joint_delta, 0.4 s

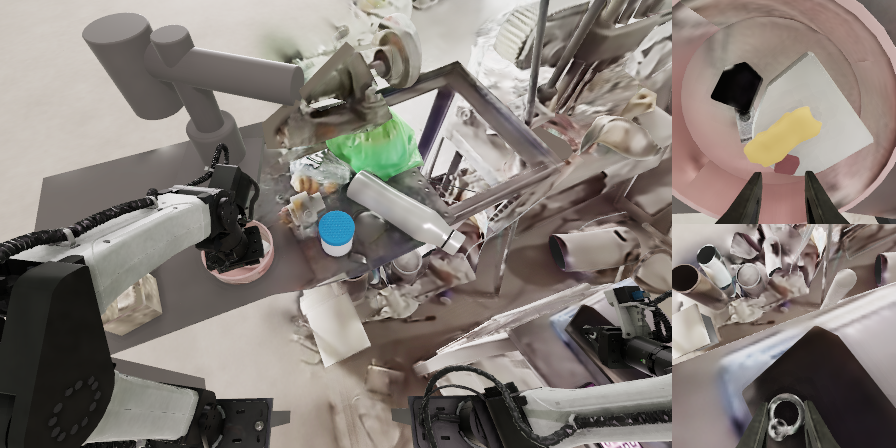R joints -79 116 55 -24 -32 -77, 151 -531 -35, 53 2 -85, 0 -100 -2, 26. L joints -8 92 54 -45 -5 -23, 290 198 48, 13 7 -99, 27 -96 -3, 31. Camera 22 1 623, 53 0 -85, -1 -100 -1

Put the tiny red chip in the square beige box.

R499510500511502497496 L506504506511503500499
